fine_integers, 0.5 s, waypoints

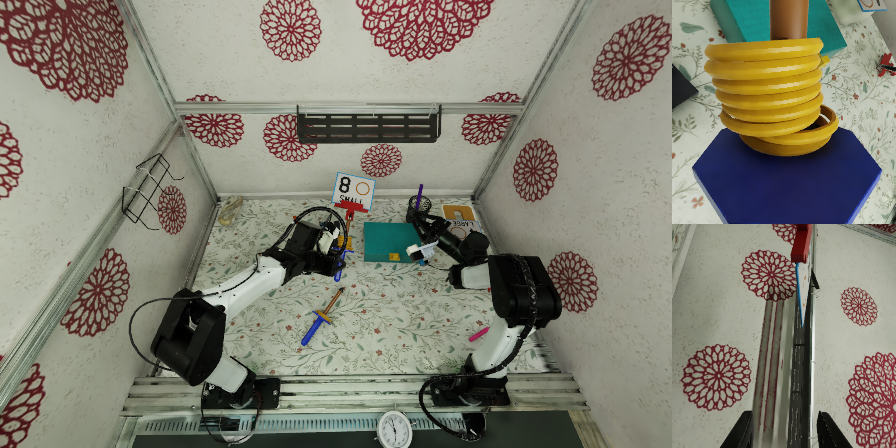R 430 -202 234, 68 72 16, -29 6 96, 38. L 314 39 163, 33 -66 -68, -49 -73 47, 19. Camera -127 54 885, 64 -1 -77, -1 -100 0
43036,-20168,23386,4196,16108,17106,3768,31439,3947,16307,23638,-4888,6603,1894

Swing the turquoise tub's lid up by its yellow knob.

41709,-19168,21852,9052,14629,17560,3752,36001,13327,17276,25384,-2438,10942,0
